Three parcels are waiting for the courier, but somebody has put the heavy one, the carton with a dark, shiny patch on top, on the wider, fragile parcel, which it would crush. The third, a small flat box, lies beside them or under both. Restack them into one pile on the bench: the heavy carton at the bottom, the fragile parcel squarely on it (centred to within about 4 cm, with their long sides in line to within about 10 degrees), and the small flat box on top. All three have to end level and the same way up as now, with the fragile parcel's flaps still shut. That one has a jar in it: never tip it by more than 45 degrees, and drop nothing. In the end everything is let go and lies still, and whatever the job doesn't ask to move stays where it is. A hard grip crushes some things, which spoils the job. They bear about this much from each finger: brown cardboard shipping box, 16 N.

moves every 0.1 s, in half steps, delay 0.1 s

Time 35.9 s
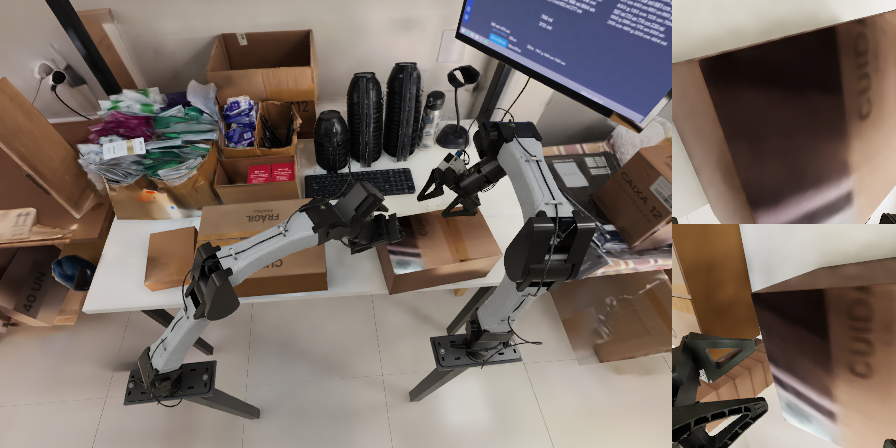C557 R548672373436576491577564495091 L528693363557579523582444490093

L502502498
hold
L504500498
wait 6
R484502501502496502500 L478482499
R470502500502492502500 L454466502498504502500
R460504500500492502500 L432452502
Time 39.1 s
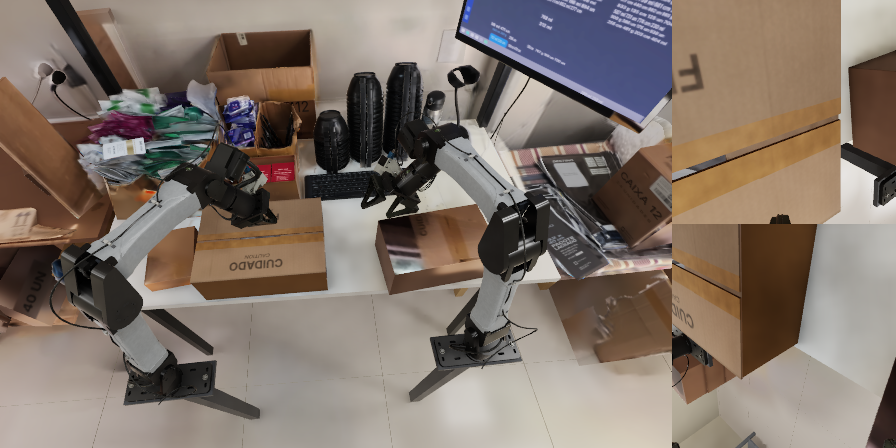C557 R513676372438575477573566517091 L455682371548586517588452496000

R454508500500492504500 L417514486
R456510498500492504500 L417516486498502502500
R456510500502494504500 L417516484498500500500
R456510498502494506500 L419516484
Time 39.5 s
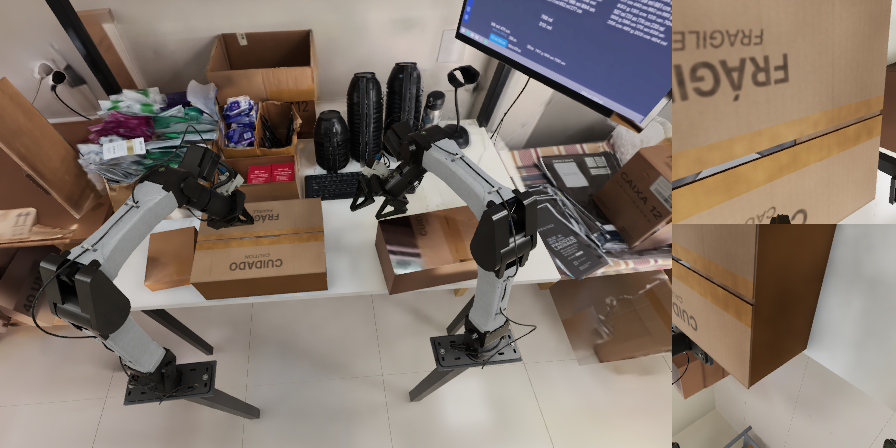C557 R507678372438575475572566520091 L440683371546587518589454498000

R456510496500494504500 L419516484498500500500
R456514496500492504500 L419516484498500500500
R456516498500492504500 L421518482498500500500
R458516498500492504500 L421518482498500498500
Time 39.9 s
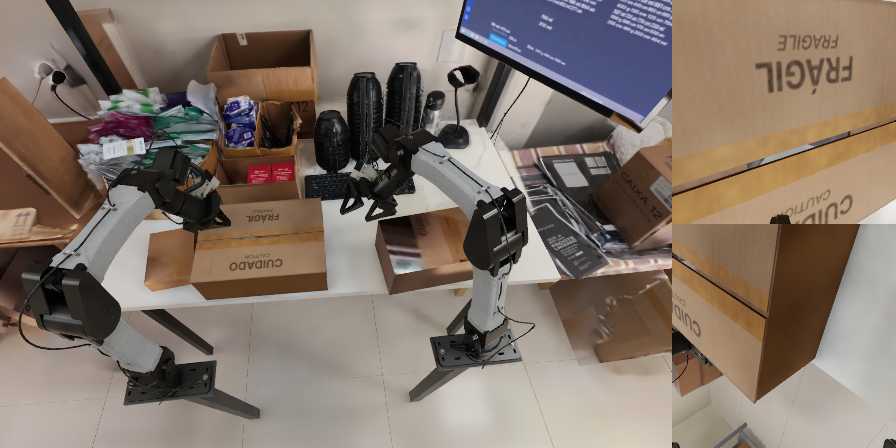C557 R499681371439574472570567524091 L422684370543588521589455502000

R458516498502494504500 L423520480498500498500
R458516498502494504500 L423520480500500496500
R458518496500494504500 L425524480500500496500
R460522498500494504500 L427528478500500494500
